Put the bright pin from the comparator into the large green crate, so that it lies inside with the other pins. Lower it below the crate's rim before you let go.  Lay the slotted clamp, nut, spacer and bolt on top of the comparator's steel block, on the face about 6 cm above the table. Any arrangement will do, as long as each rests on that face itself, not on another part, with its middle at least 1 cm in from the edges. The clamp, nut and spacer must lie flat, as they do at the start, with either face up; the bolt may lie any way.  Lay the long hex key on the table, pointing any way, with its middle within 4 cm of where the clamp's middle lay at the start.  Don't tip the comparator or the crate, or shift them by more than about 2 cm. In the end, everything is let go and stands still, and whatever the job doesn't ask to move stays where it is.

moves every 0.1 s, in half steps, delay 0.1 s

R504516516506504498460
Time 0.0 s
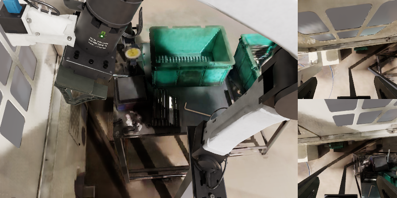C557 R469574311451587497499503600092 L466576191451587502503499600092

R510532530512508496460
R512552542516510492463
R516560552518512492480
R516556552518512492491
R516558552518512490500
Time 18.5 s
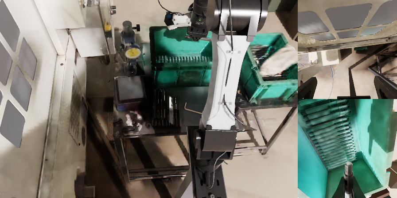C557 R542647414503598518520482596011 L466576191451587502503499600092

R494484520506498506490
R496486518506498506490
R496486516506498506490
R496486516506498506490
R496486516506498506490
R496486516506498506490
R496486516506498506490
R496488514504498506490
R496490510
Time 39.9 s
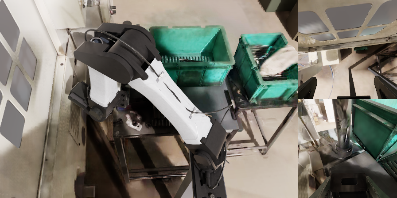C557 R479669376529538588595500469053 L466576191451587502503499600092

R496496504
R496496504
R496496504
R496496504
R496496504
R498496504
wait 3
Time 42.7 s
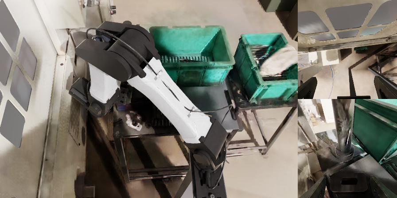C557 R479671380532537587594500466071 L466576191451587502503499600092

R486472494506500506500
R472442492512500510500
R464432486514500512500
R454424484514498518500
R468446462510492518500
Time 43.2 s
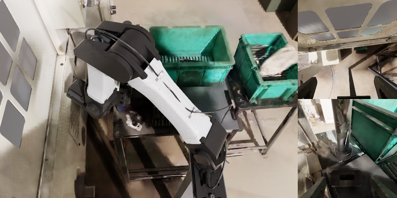C557 R479668378533536587594499465071 L466576191451587502503499600092

R486468440502486518500
R500484440498486512500
R512492436494478508466
R519492432492472508466
R523492432490470500485
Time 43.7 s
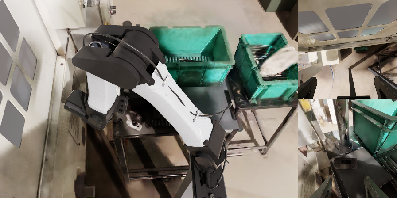C557 R479664367522537590596508474045 L466576191451587502503499600092

R522510436488468494500
R522528438488468492500
R530542434486466486500
R522536452488474486500
R526548452488472484500
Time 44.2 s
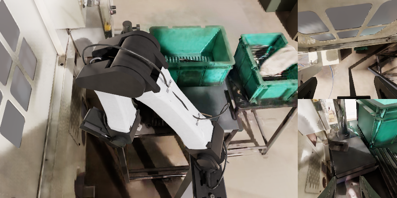C557 R484667355505540591599509491038 L466576191451587502503499600092

R522550452490470490500
R526554446488468486500
R526540460488476484500
R520534472490482486500
R514530478492486490500
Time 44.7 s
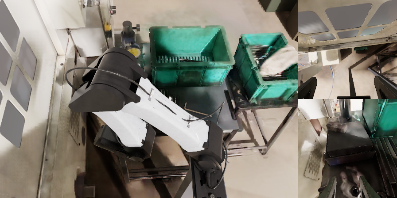C557 R488675349493543590600508504038 L466576191451587502503499600092

R518534476492486488500
R518528478494488490500
R514522482494488492500
R512520488494492492500
R510518494494494490500
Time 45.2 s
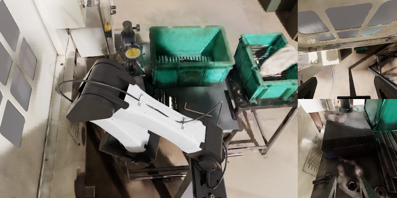C557 R489680347490545589599507508038 L466576191451587502503499600092

R506518498496496492500
R502518500496496494500
R500514500496496494500
R500508498496496496500
R500504498
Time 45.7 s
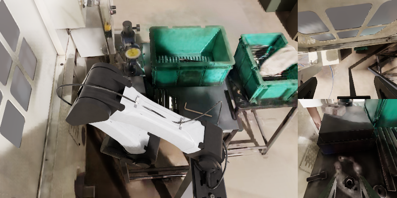C557 R490683346490546588600505509038 L466576191451587502503499600092

R502504498
R502504498
R502504498
R502504498
R504504500
R504502500
R506502500
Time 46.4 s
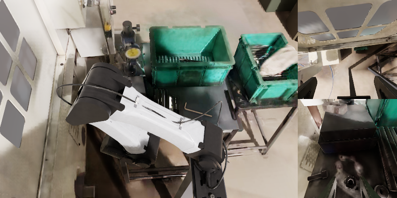C557 R490684346490547588599504510038 L466576191451587502503499600092

R504500500
R506500500
R506500500
R506500500
R506500500
R506508502500502498500
R506518506
R504522508500504498500
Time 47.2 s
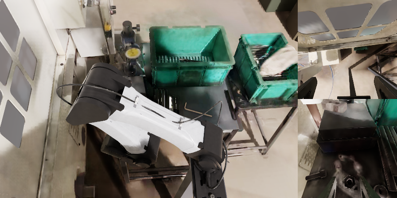C557 R490685346490548587599503510038 L466576191451587502503499600092

R502522508500504498500
R500510504
R500504500
R500500500500500500471
R500500500500500500471
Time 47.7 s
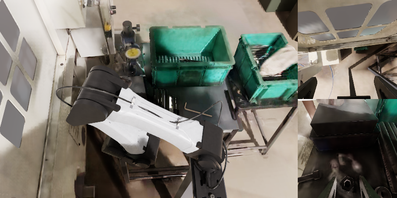C557 R491687347492548588600502508030 L466576191451587502503499600092

R498500500500500500487
R500500500500500500491
R498500500500500500491
R498500500500500500491
R498474496502502502490
R500448492506502502490
R504420510510508504490
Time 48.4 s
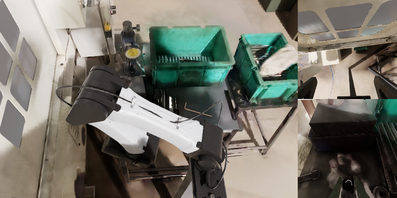C557 R492687347494548587600499508018 L466576191451587502503499600092

R504402530514514508490
R508394554520520508490
R515392572522526506490
R511410576522524502490
R499428572522520502490
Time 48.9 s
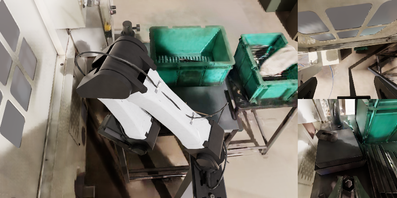C557 R493670355502542591600504497018 L466576191451587502503499600092

R494446562518514500490
R486456544514508502490
R492474538510508498490
R496488534508508498490
R500498534508510496490
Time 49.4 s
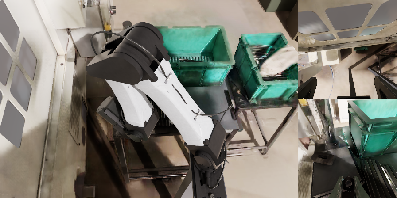C557 R493665364510536593599503489018 L466576191451587502503499600092

R506506526506510492490
R506504516504506494490
R504502514504506496490
R502504512502506496490
R502508512502506496490
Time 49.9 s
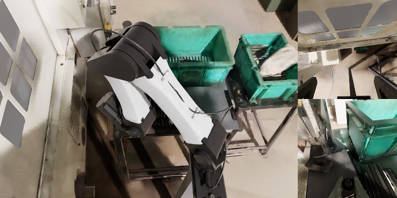C557 R494667368514535593599501485018 L466576191451587502503499600092

R502506510502506498490
R500504506502502500490
R496502504500500502490
R494500504
R494500504
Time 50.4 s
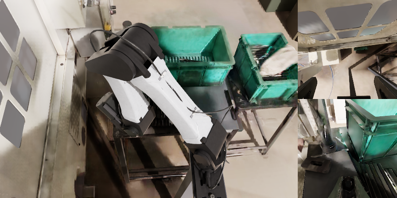C557 R494669369515535592599500484018 L466576191451587502503499600092

R496500504
R496498504
R496498504
R496498504
R496498504
R496498504
R496498504
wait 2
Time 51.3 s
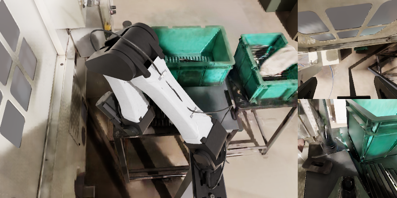C557 R493669369515535592599500484018 L466576191451587502503499600092

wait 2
R500504502
R502510506500502500490
R502512506
R504514506
R502512506500502500490
R500508502
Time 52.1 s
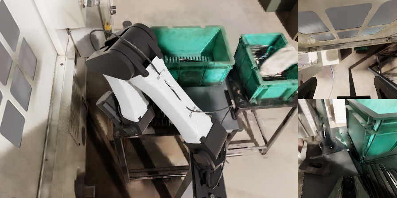C557 R493670371516535592599500483018 L466576191451587502503499600092

R498502498
R500500496500500500519
R500500496500500500519
R498498498502500500512
R498498498
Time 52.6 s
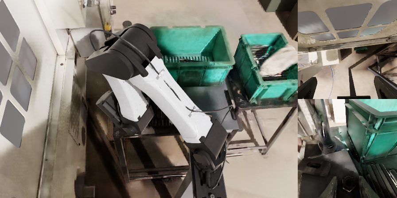C557 R493671371517536592598499482036 L466576191451587502503499600092

hold
hold
hold
hold
hold
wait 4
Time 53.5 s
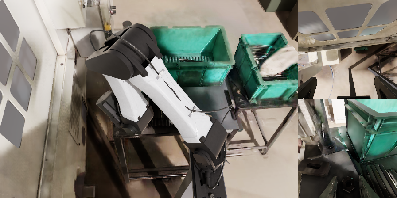C557 R494671371517535592598499482036 L466576191451587502503499600092

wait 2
R494480496502500504500
R490458494506500508500
R486444484508502510500
R484434476508502512500
R488458460498508516500
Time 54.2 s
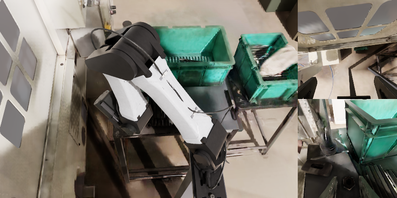C557 R493667369517534592598499482036 L466576191451587502503499600092

R494480448488516524500
R500492448484526536500
R496494452486534548500
R498504454484538554500
R500514452482540554500
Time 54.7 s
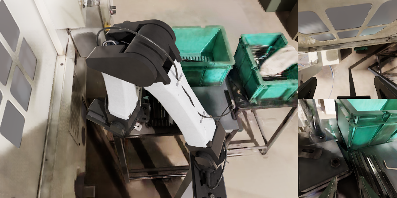C557 R497666358528546584596491473036 L466576191451587502503499600092

R498520452480540550500
R496524452478540548500
R496526458478542546500
R500528462476542542500
R502536462474542536500
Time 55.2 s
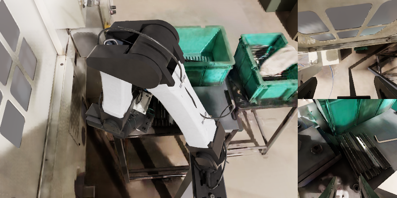C557 R500671349535563569587504452036 L466576191451587502503499600092

R504538462474538530500
R504532470478530524500
R506534474480528518500
R506536480482526516500
R506534482484524514500
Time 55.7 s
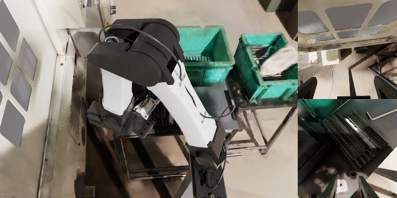C557 R501677344536576554576509436036 L466576191451587502503499600092

R504528484486522514500
R502524490490516510500
R504522496492514504500
R508520498492510500500
R508520498494510500500
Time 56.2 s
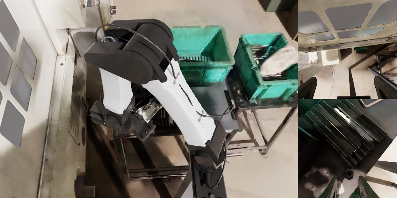C557 R502682343537581546570508429036 L466576191451587502503499600092

R508512498494508500500
R506508496494506500500
R504502498494504500500
R502502498
R504502496
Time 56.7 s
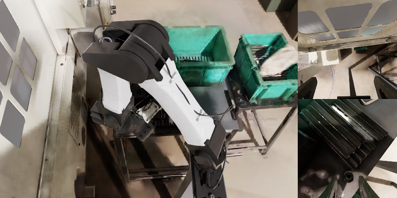C557 R502683343539581544569506428036 L466576191451587502503499600092

R506502496
R508502496
R508502496
R508502496
R508502494
R508502494
R506502494
R506502496
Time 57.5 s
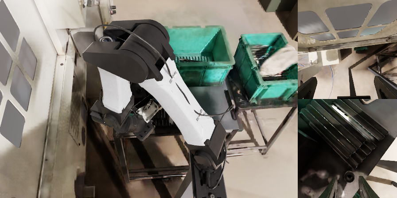C557 R502684343538581544569506428036 L466576191451587502503499600092

R506502496
R506502496
R506502496
R506502496
R504500496
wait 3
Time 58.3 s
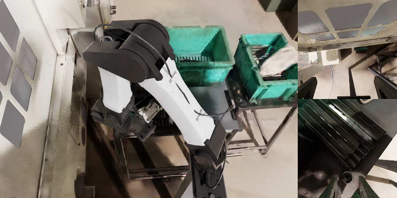C557 R503684343539582542568505427036 L466576191451587502503499600092

hold
R500508504
R500516506500504498500
R502520506498504496500
R500520506
R502510502
R500504500
R498500500500500500472
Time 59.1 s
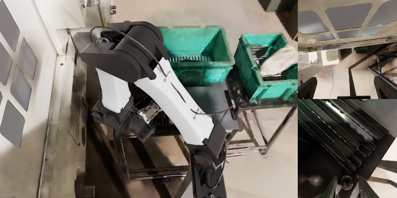C557 R503687343542581540567502426036 L466576191451587502503499600092

R498500500500500500472
R498502500500500500487
R500502500500500500491
R500500500502500500491
R500500500500500500491
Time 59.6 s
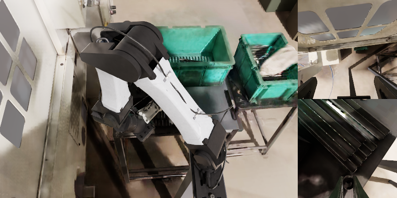C557 R503687343542582540567502426017 L466576191451587502503499600092

R496476496502500502490
R488450492504500504490
R470428516516488500490
R452416542528478498490
R452422554534472490490
R452426562536468486490
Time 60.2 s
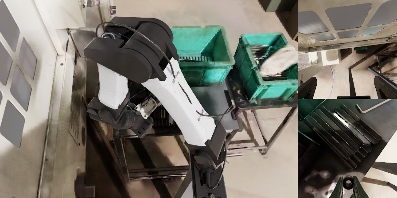C557 R501678345543578544570502428017 L466576191451587502503499600092

R452428566538466484490
R452426566540464484490
R450426566540462484490
R448424564540462484490
R450438558538462478490
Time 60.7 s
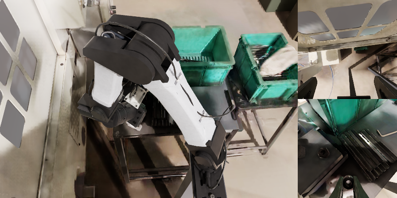C557 R495670355540564566582507443017 L466576191451587502503499600092

R454452552536464472490
R446460550536464472490
R446470544534468470490
R462476528526474472490
R472484526520482474490
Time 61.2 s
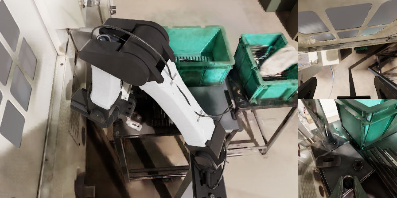C557 R485665365529545584592510462017 L466576191451587502503499600092

R478492524516488476490
R482500524514490478490
R484498522514492484490
R492498516510496486490
R500500512506500486490
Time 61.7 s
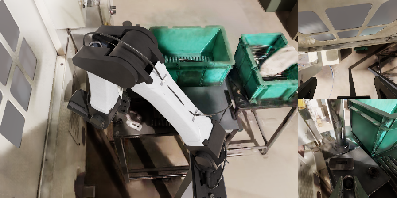C557 R480667369525536590596505471017 L466576191451587502503499600092

R504502514506502490490
R504502512506504494490
R502504508502502496490
R496502504500500500490
hold
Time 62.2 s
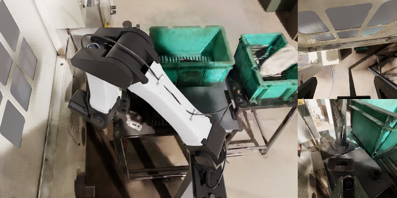C557 R480668371527535590596501471017 L466576191451587502503499600092

hold
hold
hold
R500504504
R502508508500502500490
R504512510500504500490
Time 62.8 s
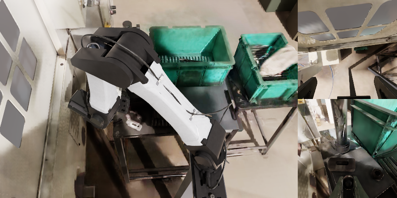C557 R480669371527536589596501471017 L466576191451587502503499600092

R502508508
R500504502
R500500498
R500500496500500500519
R500500496500500500519
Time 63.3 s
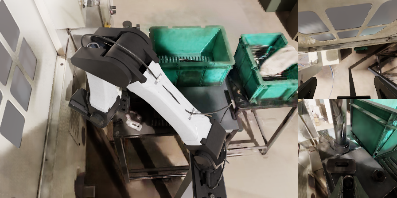C557 R480670372528536589595500470019 L466576191451587502503499600092

R500500498500500502513
hold
hold
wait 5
R492476494504500506500
R484452490506498510500
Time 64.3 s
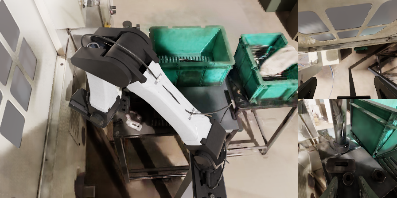C557 R480670372529536589595500470034 L466576191451587502503499600092

R476434488510500512500
R464422486514500514500
R470450464508488512500
R478476446502476510500
R492498436496466504518
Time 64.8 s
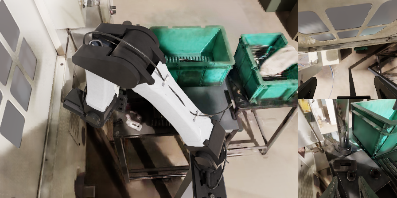C557 R478663368524535590596506472034 L466576191451587502503499600092

R498514436492458496518
R502532440488454486509
R504548440486452476500
R498554444486450474500
R496562444486450472500
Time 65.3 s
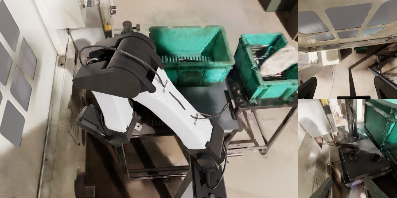C557 R477667358498537593599514496052 L466576191451587502503499600092

R492558448488450474500
R488556452488450476500
R492544462490462478500
R498542468492468478500
R494538474494474484500
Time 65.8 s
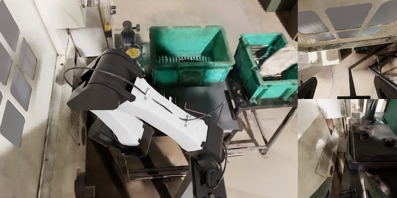C557 R475675351478542588597509520052 L466576191451587502503499600092

R498538474494476484500
R500534476494478484500
R498524480496482488500
R500524486496488488500
R500524492498492490500
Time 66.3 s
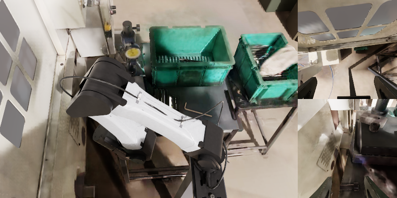C557 R475680349471545584595506530052 L466576191451587502503499600092

R498522496498494492500
R498522498498496494500
R496514500
R498510498500496496500
R498506496500496496500
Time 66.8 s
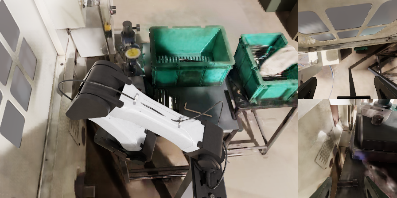C557 R475683349471547584595504531052 L466576191451587502503499600092

R498506496500496496500
R498506496
R498506498
R498506498
R498504496
R498504496
R498504498
R496504498
R496504498
R498504498
R498504496
R498504498
R496514498
R496522500500500498500
R498528500
R498526500
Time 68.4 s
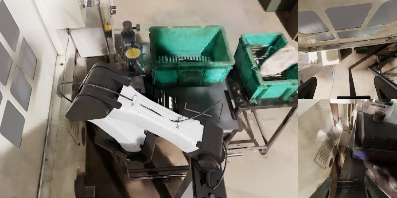C557 R475685349471547584595503531052 L466576191451587502503499600092

R502516500
R502506498
R502502498500500498470
R502502498500500498470
R502502500500500498486
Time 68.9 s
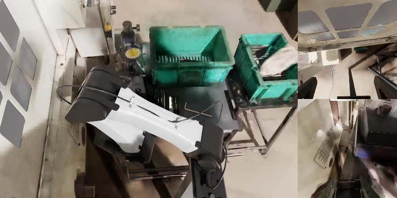C557 R474687349471547584595503531034 L466576191451587502503499600092

R502502500500500498490
R502502498500500498490
R502502498500500498490
R502474494502502500490
R504446490504504502490
R520412514508514504490
R528388540514524508490
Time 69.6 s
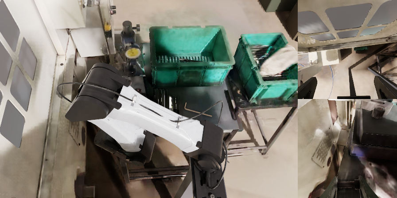C557 R476684349473548584595501530034 L466576191451587502503499600092

R538392564520532506490
R547402580522536502490
R537440572518530496490
R526468558512522492490
R516488542508516490490
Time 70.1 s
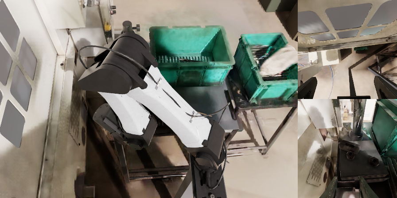C557 R482668360489538592599503511034 L466576191451587502503499600092

R504488538508512494490
R500490524506506494490
R504500516502506492490
R504508512502504492490
R504512514502504494490
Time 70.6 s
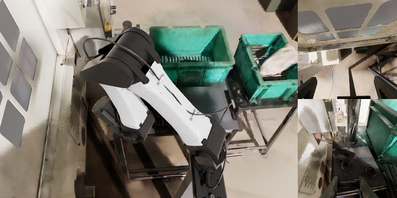C557 R483667365495536593600501505034 L466576191451587502503499600092

R506516514502504494490
R500512510500502496490
R492506506498498500490
R492502504
R494502504
